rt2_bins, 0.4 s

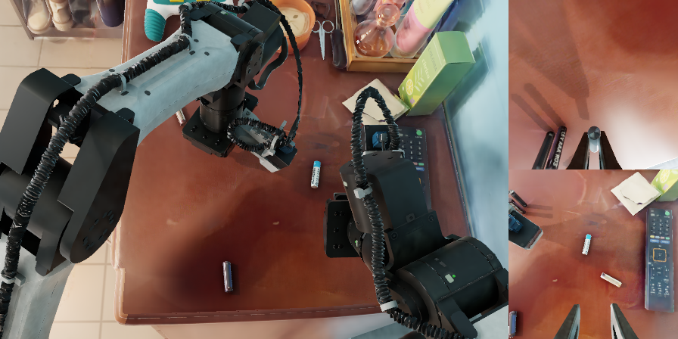R 212 -182 133, 58 -1 -81, 0 -100 1, 29. L 346 -17 38, -3 2 -100, -85 52 4, 9. Camera 10 -6 732, 39 -8 -92, -4 -100 7

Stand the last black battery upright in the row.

0 128 128 128 128 128 128 175 120 140 141 82 157 150 255
